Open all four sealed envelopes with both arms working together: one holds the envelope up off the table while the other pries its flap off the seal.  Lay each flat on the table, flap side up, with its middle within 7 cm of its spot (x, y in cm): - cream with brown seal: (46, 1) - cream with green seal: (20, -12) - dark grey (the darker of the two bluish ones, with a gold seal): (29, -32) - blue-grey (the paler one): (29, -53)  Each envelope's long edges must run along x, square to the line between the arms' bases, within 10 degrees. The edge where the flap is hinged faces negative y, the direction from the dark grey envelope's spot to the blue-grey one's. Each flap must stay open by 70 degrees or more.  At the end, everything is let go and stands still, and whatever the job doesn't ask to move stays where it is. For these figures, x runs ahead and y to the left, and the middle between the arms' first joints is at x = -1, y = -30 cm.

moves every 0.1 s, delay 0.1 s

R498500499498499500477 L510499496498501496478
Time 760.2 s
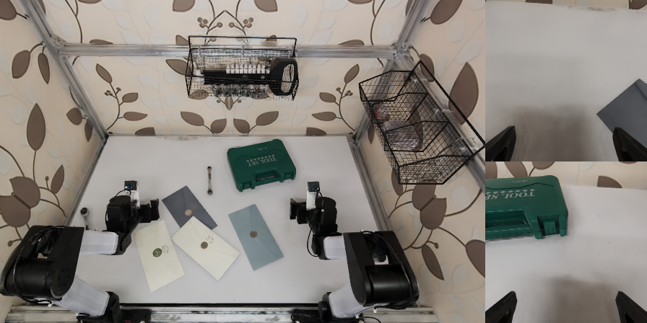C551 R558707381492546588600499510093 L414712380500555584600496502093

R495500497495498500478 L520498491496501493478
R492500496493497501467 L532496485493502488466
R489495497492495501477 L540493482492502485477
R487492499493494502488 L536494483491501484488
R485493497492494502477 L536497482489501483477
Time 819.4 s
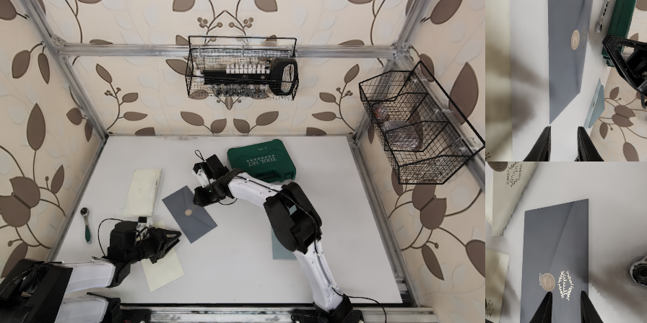C551 R461713381441580515572542555026 L451713347569549554536413534025

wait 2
R497502498499499500500 L502500502
R495505496 L503501504
R496509497 L505505507501501500500
R498514497498499499500 L506509509
R498515497497499498500 L506510510501501500500
R498516497497499498500 L505503510
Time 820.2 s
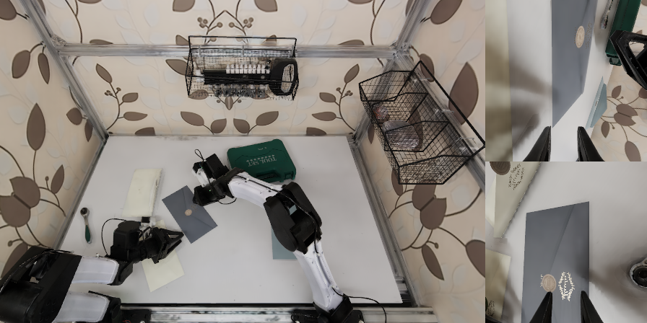C551 R461712382441579515572542556026 L453716347570550551537413534025

R498516496497499498500 L503500511504500500500
R499516495497499498500 L503500509503500500500
R499516495497499498500 L502503506
R499517495497499498500 L501505504
R499517496497499498500 L500505503
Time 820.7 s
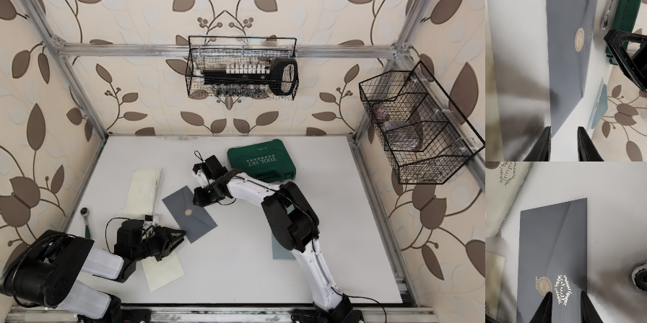C551 R461715382442580514572542555026 L454717350571548552537413532025

R499517496497499498500 L500505502
R498514496 L500503502
R499512495 L499503501
R499510496 L499504501
R499509496 L499504500
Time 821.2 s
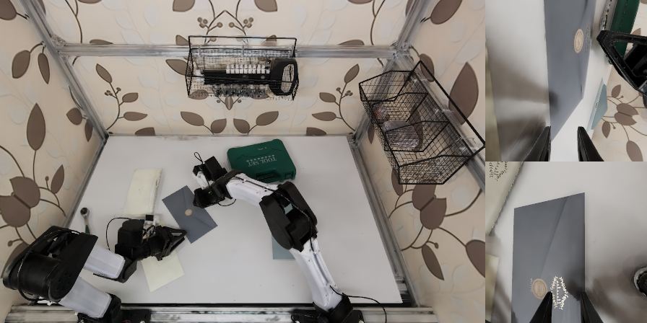C551 R461717382443581514572542555026 L454717350571548552536412531025

R499509496 L499504500
R499510495 L499502500
R500510495 L499502500
R499507495
R499503496
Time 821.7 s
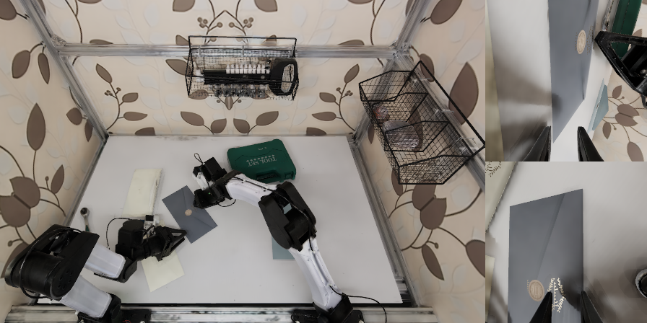C551 R461719382443581513573542554026 L454718350570548552537412531025

R499502496
R499502496
R499502497
R500502497
R500502497
R501502498
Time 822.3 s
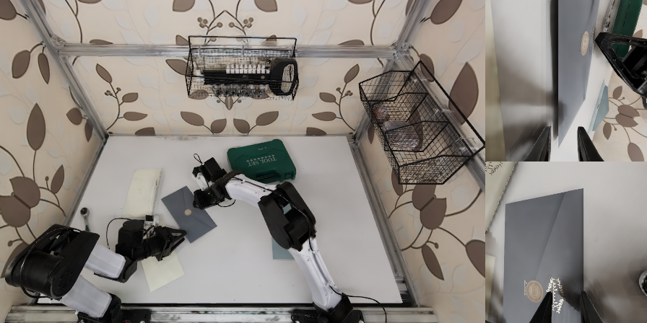C551 R460719381443581512572542555026 L454718350570548552537413532025

R501502499
R501502499
R501502499
R501502499
R501502499
R501502499
R501502499
R501502499
R501502499
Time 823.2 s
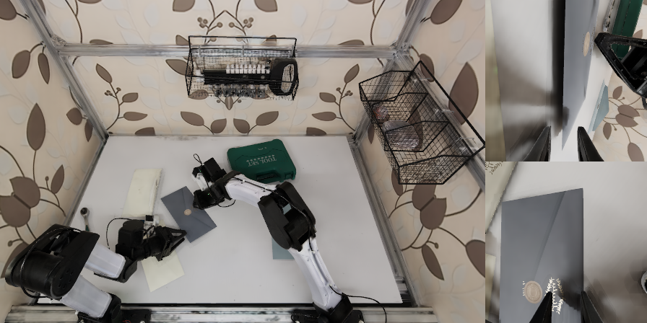C551 R460719381443581512572542555026 L454718350570548552537413532025

hold
L505500504
L510500507
L514499511
L513497515
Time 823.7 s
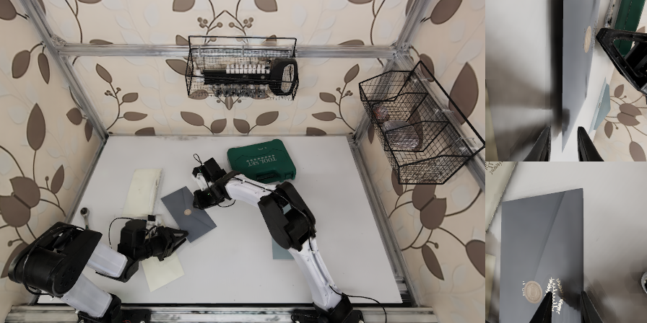C551 R460719381443581512572542555026 L457719351571549550538413531024

L511496515
L510495514
L506491510500498499492
L501488507500498499492
R507491501500501497500 L499486505499498499488
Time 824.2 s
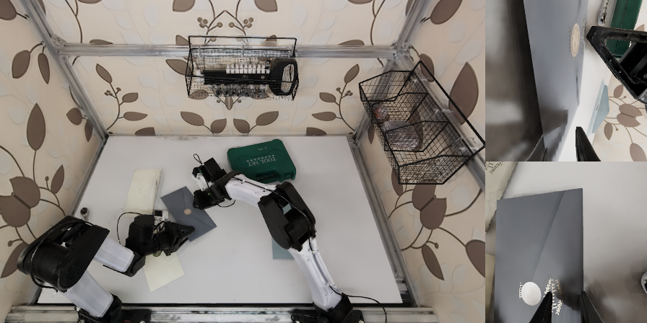C551 R460719381443581512572542555026 L461718354571549551539413530019

R513480503499502493500 L500482505500498499492
R518474501499502490500 L502483506499498499487
R521467501500503488500 L503485506499498499491
R516461500503503489500 L502490505
R513456498504504490500 L502492504
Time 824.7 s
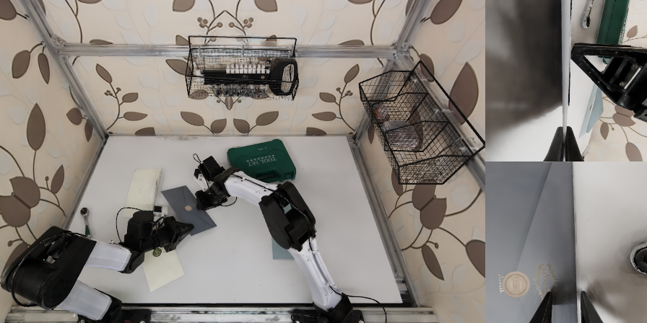C551 R465719378453588507577537552026 L461712355571548552538412529002

R510451495505503491520 L501489504498500500500
R508446494506503492520 L501486504499502501499
R510440493507504493511 L502481502499505501499
R513438492508505493500 L503478499499508502499
R516439490507506493500 L505476495498511503499
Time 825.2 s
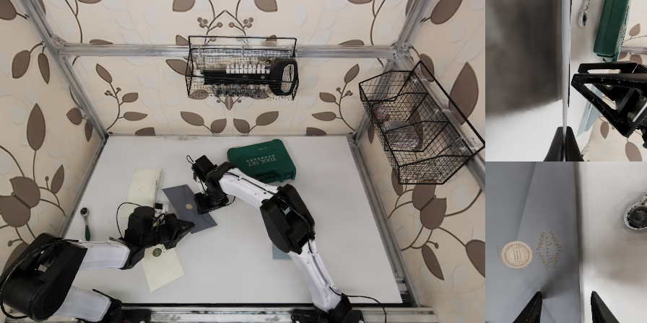C551 R469714372468595505582525552045 L462709356571550549540413529002

R517441489507506493500 L505477491497513504499
R519443488507506493500 L508480485495514505499
R521447486507506493500 L509482482495515505499
R516453492507505496500 L507488483495512504499
R516457494507505497500 L507490482495511503499
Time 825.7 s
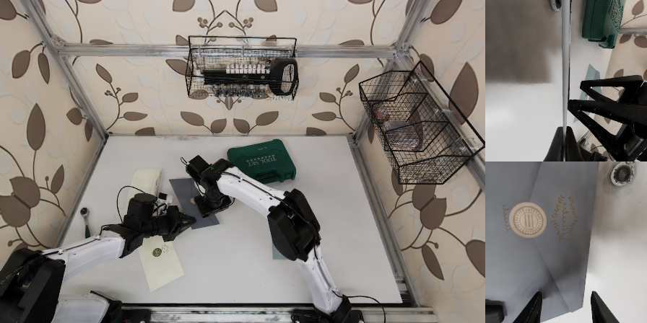C551 R475704363482598505585513550045 L465700355575554538548416524002

R515462495506505498500 L508491482496511503499
R515465495506505498500 L509488484497510502499
R514466495506505499500 L509485488499509501499
R511469498507504500500 L506487491499507500499
R510471499506504500500 L505488492499506500499
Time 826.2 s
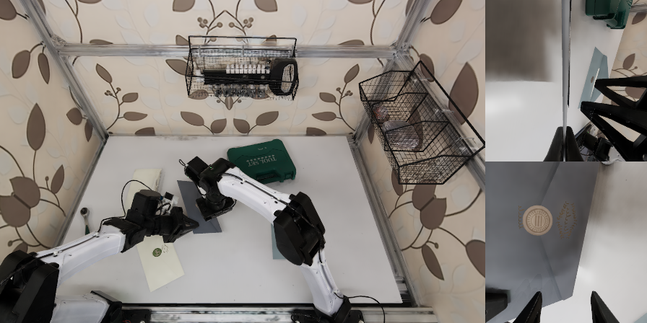C551 R479699359488599505587507549045 L468699350576559527555419522002

R509473500506504499500 L505488492499505499499
R510473499506504499500 L507488492500506499499
R510472499507504499500 L507487492500506499499
R509471499507504499500 L507486493500506499499
R508472501507504500500 L505487495500504499499
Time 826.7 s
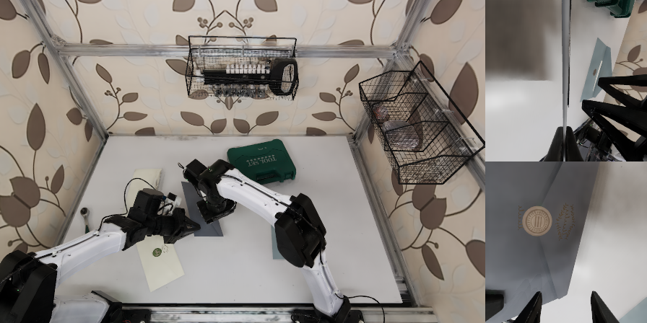C551 R482699357494600506588503548045 L469698348576561522557421520002

R507473503506503502500 L504489496500503499499
R505473506507503503500 L502490497
R504473507507503503500 L502490498
R504473507507503503500 L502489499
R504473507507503504500 L502489500502501498499
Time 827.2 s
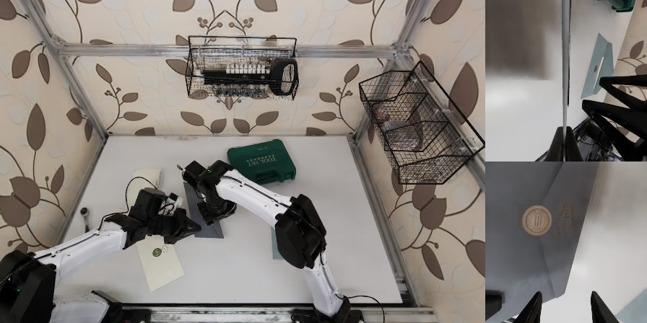C551 R483698355496600506588500548045 L470698347576562520558421520002

R502475507506503504500 L502490500502501498499
R501482506505502503500 L502492500
R500492505502502502500 L501496499
R500500504
R499501502
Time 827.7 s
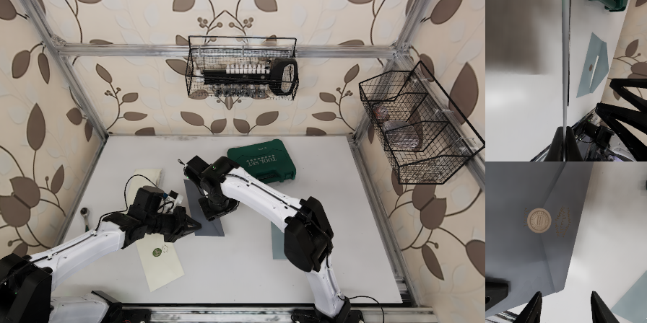C551 R484691356494599511589501546045 L471695347577560520557420518002

R498501501
R498501501
R498502501
R499502500
R499503500
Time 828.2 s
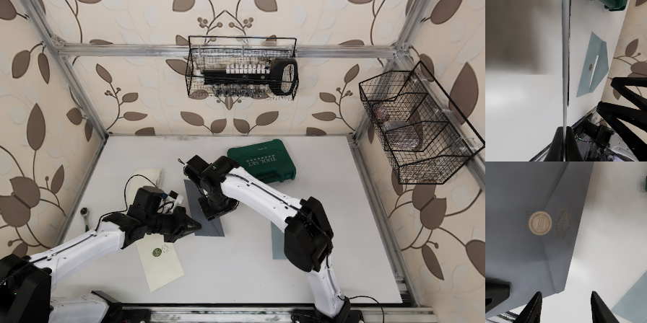C551 R483691356493599511589501546045 L471695347578560520557420518002

R499503500
R499503500
R499503500
R499503500
R499503500
R500503500
R500503501
R500503501
R500503500
R500503500
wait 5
R497509502500498499500
R493517504501497499500
R490524502501497499500
R489527499
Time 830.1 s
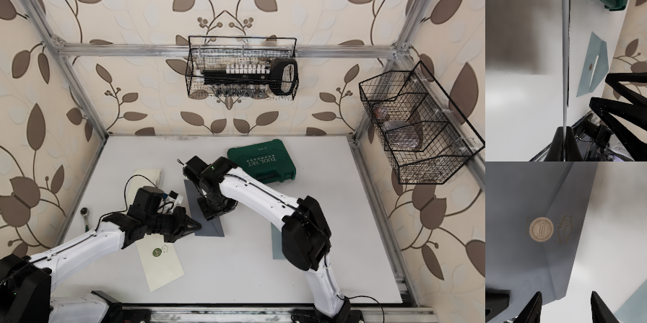C551 R482694357492599511589501546045 L471695347578560520557420518002

R492523499
R491519498
R496514499
R500513501
R504514503 L501498502
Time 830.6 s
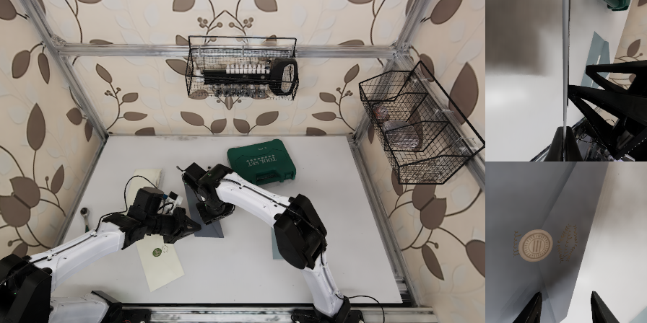C551 R480701358493599511588501547045 L470696346577561520558421519002

R506513504 L502496503
R509511505 L503494504502501498499
R511509505 L504492504503501497499
R516506508 L505490504503502496499
R520502510 L506489504503502496499
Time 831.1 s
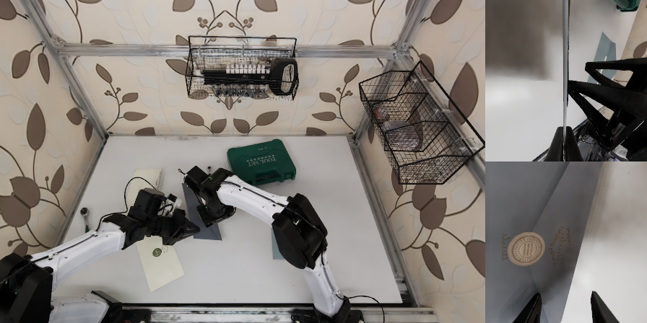C551 R480705358490599510587504549045 L469698346575564519560423522002

R525497512501501496500 L506489504503502496499
R530494513501501495500 L505490503502502496499
R534493515502502494500 L504492501501502497499
R537493518502502493500 L503494499
R540497519502503492500 L502498497
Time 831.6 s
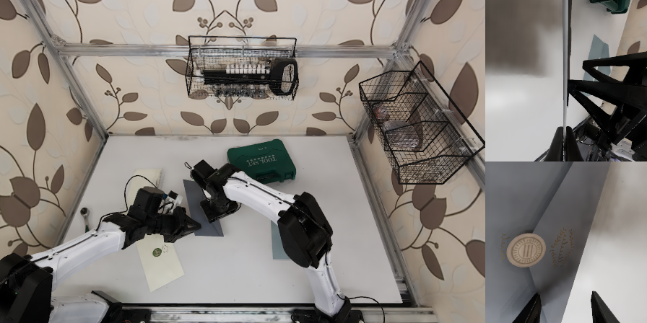C551 R481702361485598509586509551046 L470695348577560522558420518002

R543503521503503491500 L500502496
R545509522503504489500 L498504495497500501499
R548514523504505488500 L497505494496500501499
R554514524504506487500 L497507493495500502499
R561513525505507485500 L497507492495500502499
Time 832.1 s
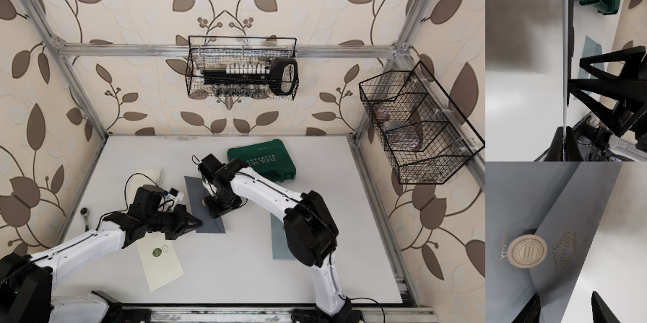C551 R483700362478597506583515554046 L471694349578558523556418515002

R560512524505508483500 L497507492495500502499
R565500522505509481500 L496507492495500502499
R556483514503506486500 L493510494495498504499
R538480506504501488500 L492513495495497505499
R536482507505501488500 L492514495495497506499
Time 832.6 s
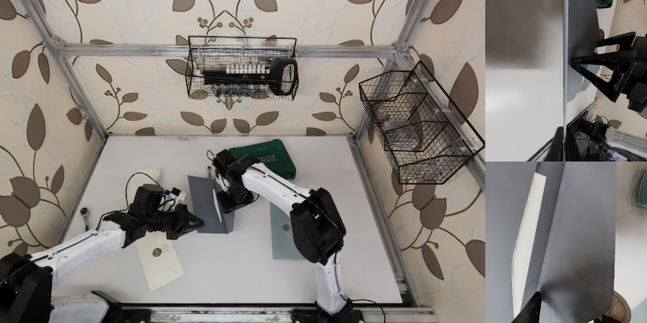C551 R494702367484599507587510549047 L473692348581555520553416513002

R524483504505501493500 L492514497496497506499
R509482500505499497500 L492514499496497506499
R502482498504498500500 L493512500498497505499
R501482498504498500500 L495509501499497504499
R499483498503498501500 L497507501
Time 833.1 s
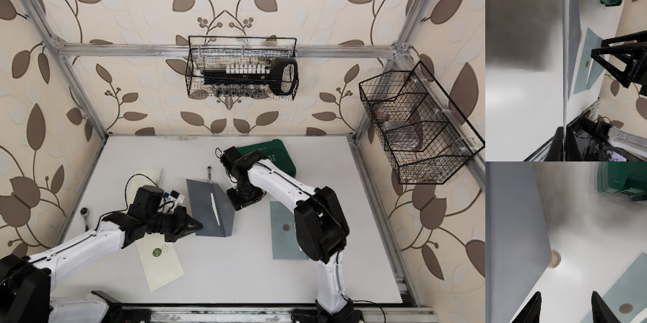C551 R503701370494599509589501546046 L472694346579558519556419517002

R498489499 L498505500
R498495499 L499504499
L500503499
L500502499
hold
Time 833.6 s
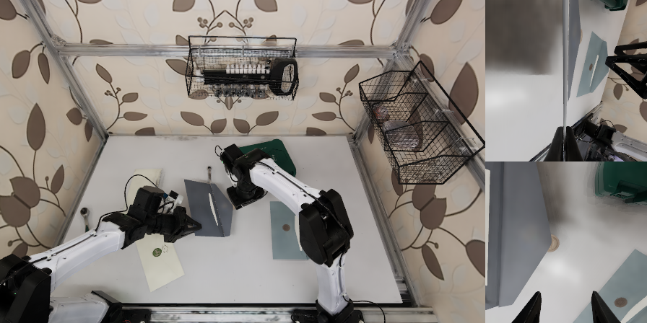C551 R503697369493599511588501548046 L471695347577560520557420518002

hold
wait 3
L509502496500503498499
L517505492500506496499
L526512488500509494499
L533515485501512493499
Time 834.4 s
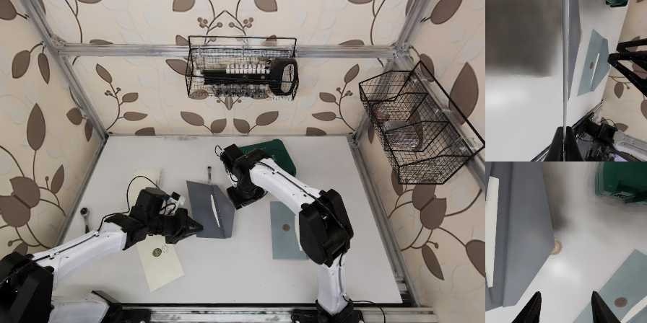C551 R503697369493599511588501548046 L473697345578560518557420517002

L533516486502512491499
L531514490503512490499
L525513494504510490499
L522511496504510490499
L517509498504509491499
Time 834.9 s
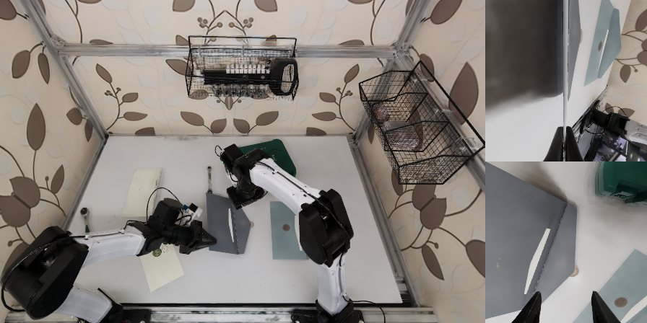C551 R503697369493599511588501548046 L482708340583555506555417510002

L513507498504508492499
L509505498503507493499
L506505496502506495499
L504502496501505496514
L503500496500504497513
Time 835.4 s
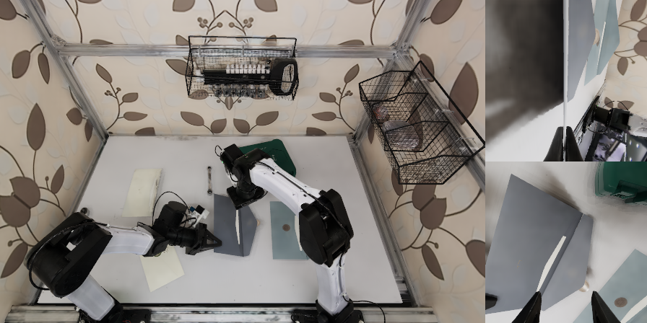C551 R503697369493599511588501548046 L486711340587549502549413504003

L498505496500503498516
L494511497500503498507
L492517497500503499510
L491519499500502499507
L489511500
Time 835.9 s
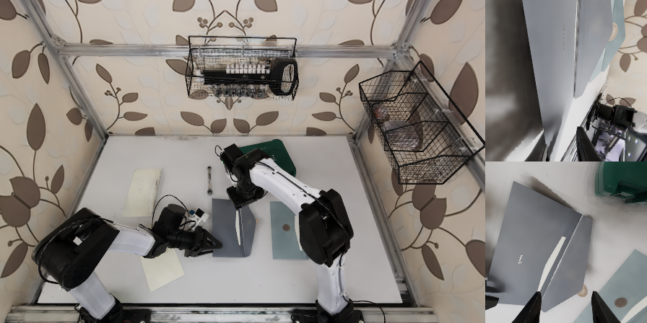C551 R503697369493599511588501548046 L484716338587549500549413504024

L487504500502502497500
L486498501502502497500
L487496500502502497500
L490496498501503498500
L493496496500503499500
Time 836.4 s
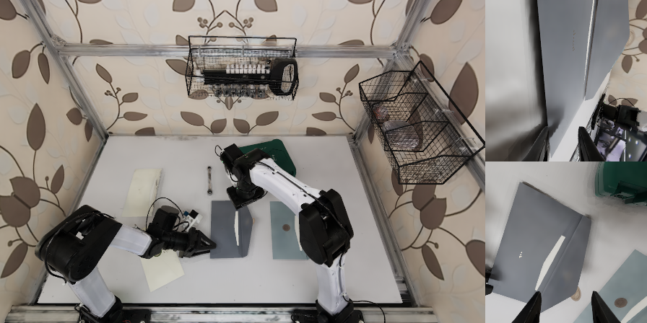C551 R503697369493599511588501548046 L479719340587549501549413504026

L494494496500503499500
L493492496
L492491497
L492491497
L494494497
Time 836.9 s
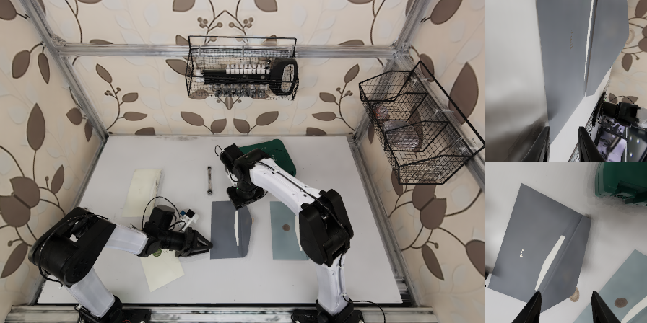C551 R503697369493599511588501548046 L476717339587549501549413503026

L497495496
L499496496
L499495497
L500495498
L500495498
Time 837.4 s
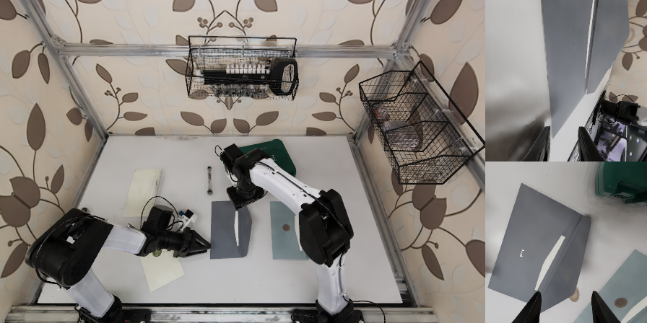C551 R503697369493599511588501548046 L475717339587549500549413503026

L500495499
L500496500
L500498501
hold
L501499502
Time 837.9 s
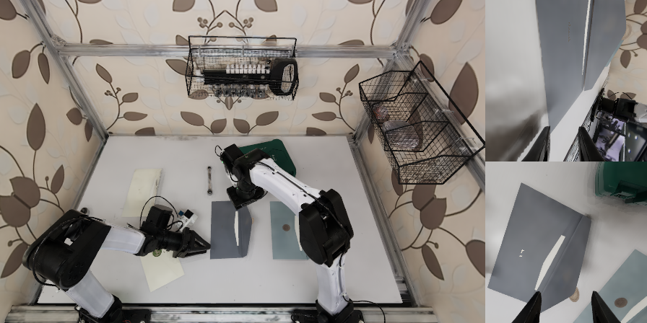C551 R503697369493599511588501548046 L475716338588548498548412503026

L501499502
L501499502
hold
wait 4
R488502496500500502479 L492495499500497500500
R476504490499501504479 L485489498500495500500
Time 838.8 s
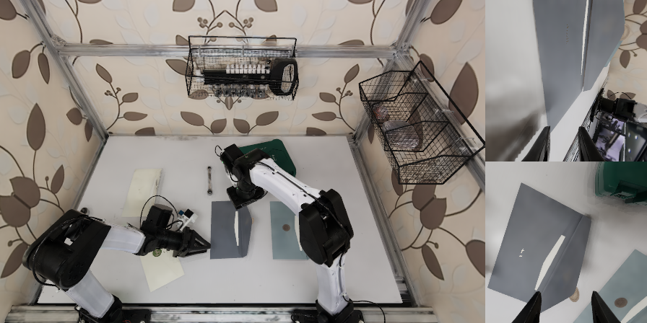C551 R503697369493599511588501548041 L475716338588548499548412502026

R464507485498501507489 L473487494500492500500
R458509483497501508500 L466492488498491500500
R457512484496502509500 L461499482496492501500
R468512490496503507500 L472504482495495502500
R467514491496504507500 L476505482495496501500
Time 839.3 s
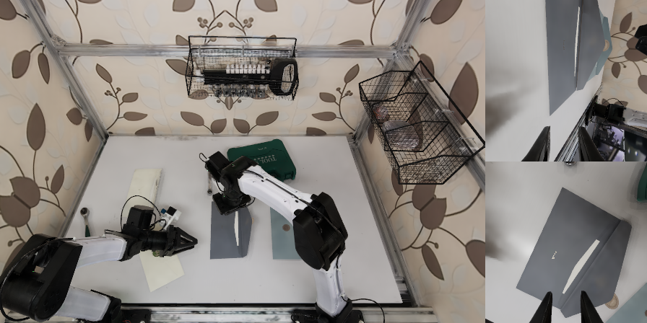C551 R488698362484598510586509550026 L463709339588546513546411505026

R464513490497504508500 L476505481495497501500
R457514487497503509500 L471505481495495501500
R465512490497502507500 L479505482496497500500
R465514490496503507500 L483506480496498500500
R464513491496503508500 L483508479495498500500
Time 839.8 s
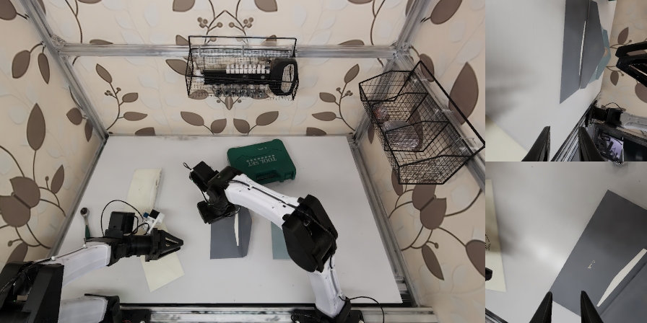C551 R477701357477597508586517549026 L454708337586547520546412509026

R457513489497503509500 L479507481496497500500
R463509492498502508500 L485506483496499499500
R461509492498503509500 L488506482496500499500
R458507493498503510500 L488505481496500499500
R452509492498503511500 L484504483496498499500
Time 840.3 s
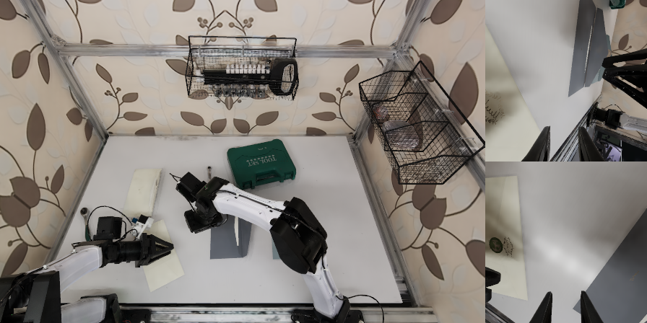C551 R464706350469595505585525547026 L446709334584548524546412513026

R460507494498502509500 L489503485497499499500
R459508493498502510500 L490502486498500498500
R458508494498503510500 L490500487498499498500
R456508495499503511500 L488499489498498498500
R458512494499502511500 L486500487498498498500
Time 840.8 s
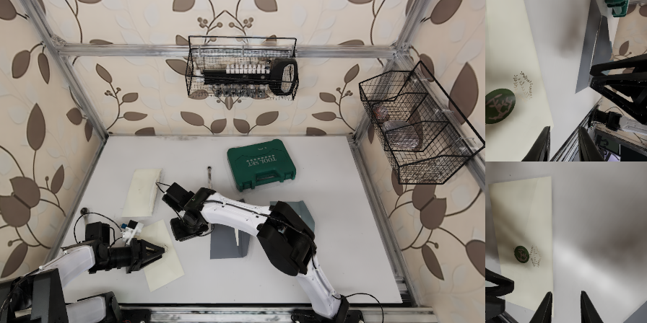C551 R451710345461592502583534545026 L439709332582548530546412515026

R463514495499502510500 L484501485498498497500
R473510500499502508500 L482502484497498497500
R482507503499502505500 L484501482497498497500
R488504504499502504500 L484500482498498497500
R491502504500501503500 L483501481498498498500
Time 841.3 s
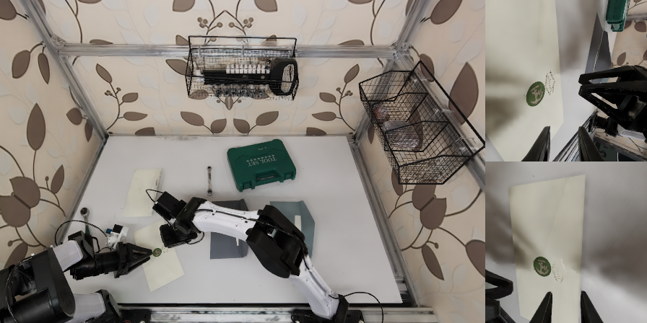C551 R444713342455590502581539544026 L430710330580548537544412519026

R491502504 L491502482497501498500
R493503504 L494503481497502498500
R494503503 L496503482496502498500
R495501503 L494503483495500497500
R496498503 L496502484495501497500
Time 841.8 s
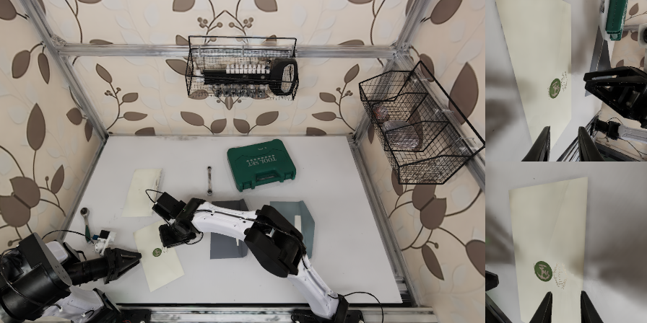C551 R442714343454589502581541543026 L423711328577547542543412519026

R497497502 L499502485495501496500
R499498501 L502503486495502496500
L503504486495501495500
L503504487495501495500
L503503488494500495500
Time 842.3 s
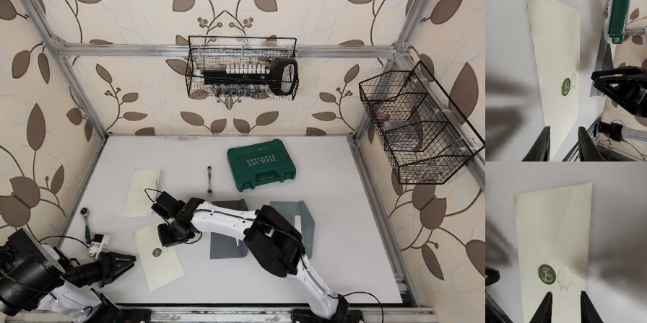C551 R441714343453588502580542543026 L419713326576547545543412520026

L505501489495502496500
L507500490495502496500
L508499491495502495500
L509499491494502494500
L509498491494501494500
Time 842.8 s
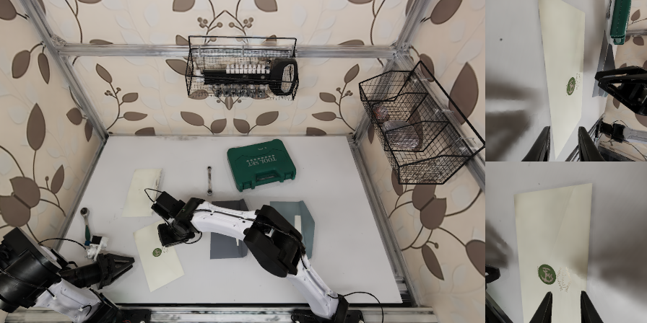C551 R441714343453588502580542543026 L418714326575548545544412520026

L509498491494501495500
L508498492495501495500
L507498493496501496500
L506498495497500497500
L504499497
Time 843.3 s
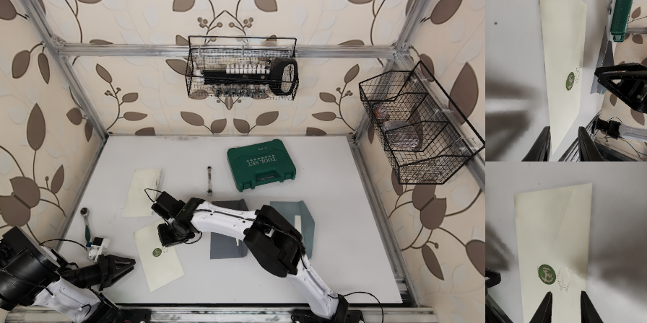C551 R441714343453588502580542543026 L419714324578547542541412523026

L502499498
hold
hold
hold
hold
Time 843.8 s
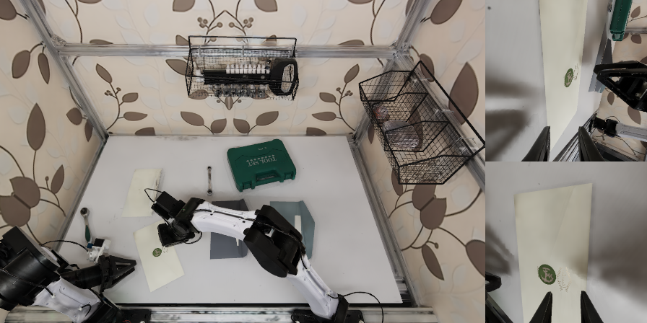C551 R441714343453588502580542543026 L420713323578546542540411524026

R498503499 L501501502
R495506497500499499500 L502503503
R496509498 L504507506
R496512498499499498500 L504510510
R496511498 L503511512
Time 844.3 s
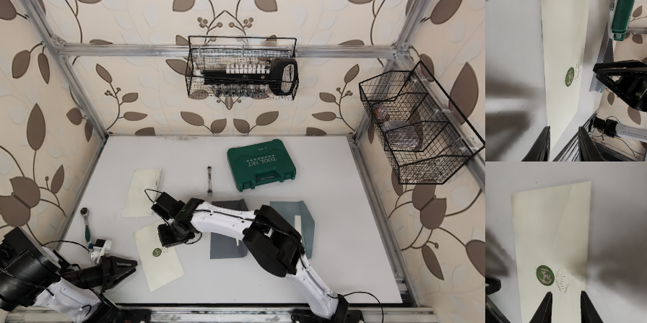C551 R441715343454589502580541543026 L421714323578547541540412525026

R495507498 L500507512503499500500
R495505498 L498506511503498500500
R495505498500499500500 L499506510503498499500
R495507498500499499500 L499506509503499500500
R495508498 L500506508
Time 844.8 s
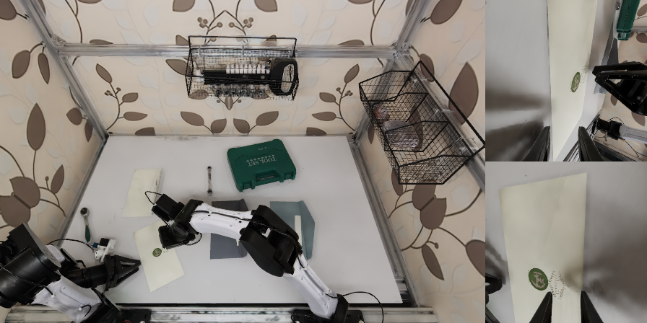C551 R442718343455590501581540543026 L422717325578548540541412525026

R495508498 L499505507503499499500
R495507498499499499500 L500504506503499499500
R495505498 L500503506503499499500
R495503498 L499501506503499500500
R497503497 L499501506
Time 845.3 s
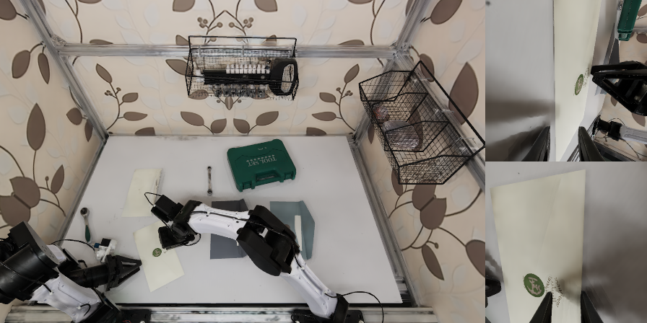C551 R441720343456590500581540543026 L422718325578548540541412525026

R497503497 L499501505
R497503497 L499501505
R498503497 L499501505
R498503497 L499501503
R499503497 L499501502
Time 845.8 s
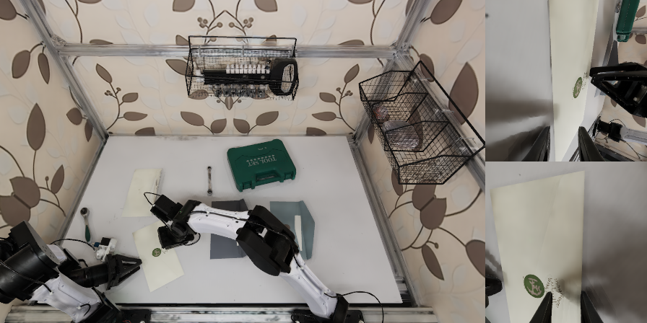C551 R440720343456590500581540543026 L422718326578547541541412524026

R499503497
R500503497
R501503498
R501503498
R501503498
R502503498
R501503498
R501503498
R502503499
R501503499
R501503499
R501493499
R501483499
R500480498501500502500
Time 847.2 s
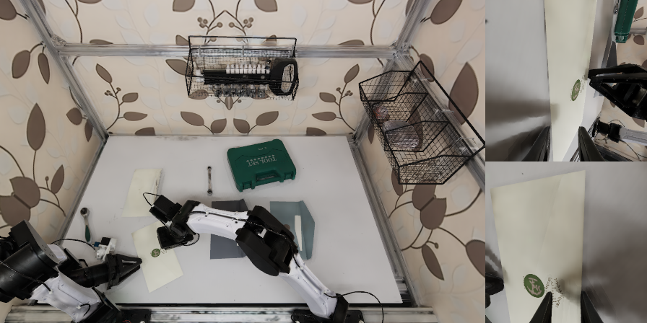C551 R440720343457590499581539543026 L422718327578546542540411523026

R498478499503500505500
R496480503504501506500
R497483505504501506500
R497486505503501504500
R497489505503501503500
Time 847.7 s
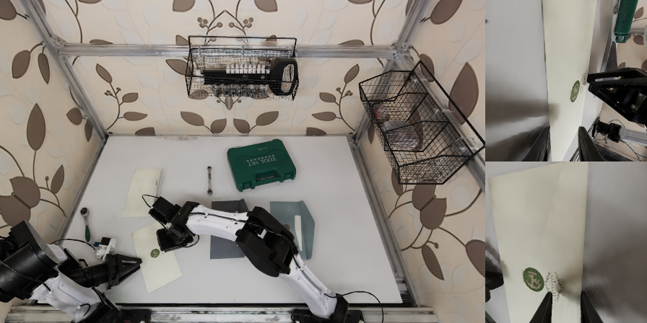C551 R440720341457590498581539543026 L422718327578546542540411523026

R498492505503501503500
R498495505502501502500
R498497505
R498498505
R498500505
R498503505502501501500
R498503505
R498502505
R498502505
R498502505
R498502505
R498502505
R498502505
R498502505
R498492504
R498482504
R496480504503501503500
R495478503504500505500
R495480504504500506500
